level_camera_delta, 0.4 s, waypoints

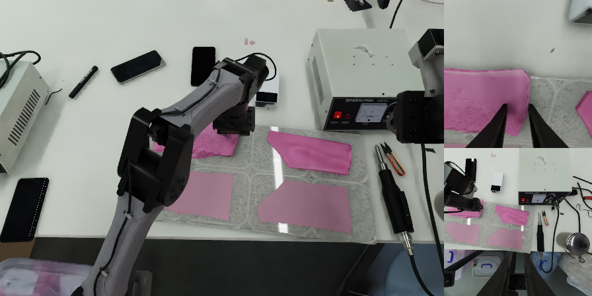R 279 379 270, -1 86 51, 100 1 0, 22. L 28 671 446, -1 99 14, 100 2 -5, 34. Camera 701, 0 86 51, 100 0 0

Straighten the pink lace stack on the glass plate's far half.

R500500500500500500501 L505499503502501498501
